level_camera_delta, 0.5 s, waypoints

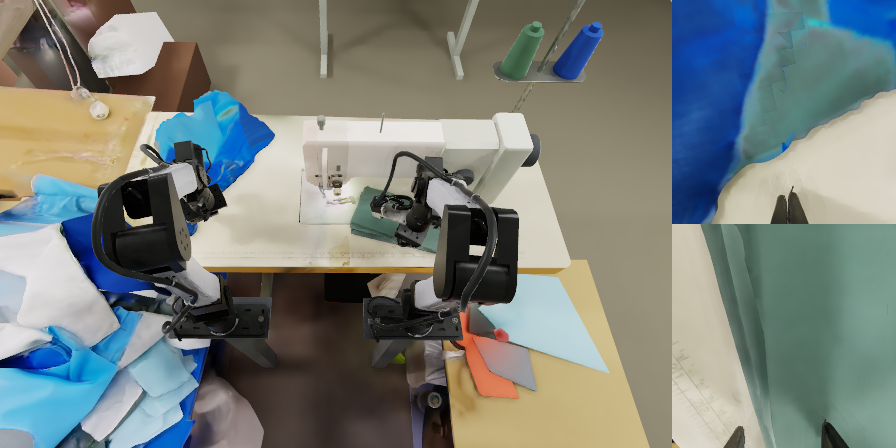R 182 813 402, -15 99 7, 44 0 90, 40. L -325 819 469, -12 97 21, 88 0 47, 0. Camera 1077, 1 88 47, 100 -1 0

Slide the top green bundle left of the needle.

R500500501501500500460 L500500500500500500500
